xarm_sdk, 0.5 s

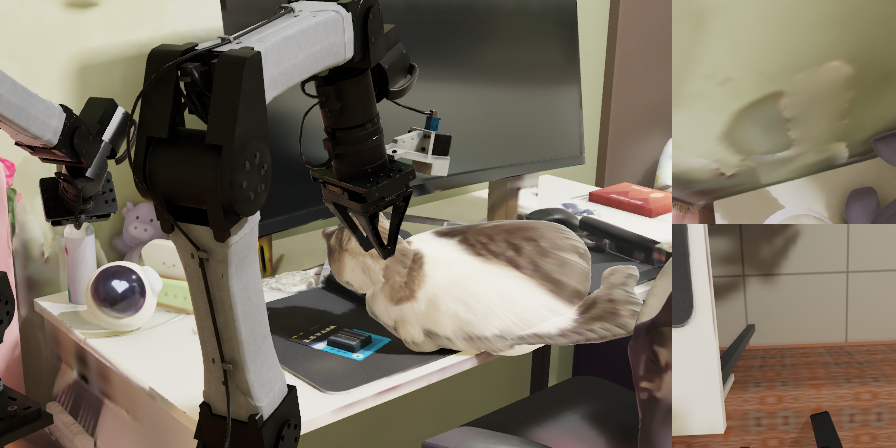R 248 -195 238, 23 -7 -97, -25 -97 1, 29. L 295 414 135, 35 71 -62, 90 -44 0, 38. Camera -550 -797 578, 73 61 -30, 64 -77 0
right.set_servo_cartesian([247.7, -195.2, 238.4, 179.6, -14.0, -14.2])
right.set_gripper_position(264)
left.set_servo_cartesian([295.1, 413.8, 135.3, -179.8, -51.9, 63.5])
left.set_gripper_position(338)

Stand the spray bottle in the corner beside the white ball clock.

right.set_servo_cartesian([247.9, -195.3, 238.4, 179.6, -13.9, -14.3])
right.set_gripper_position(265)
left.set_servo_cartesian([292.4, 410.3, 138.2, -179.4, -51.0, 62.7])
left.set_gripper_position(483)
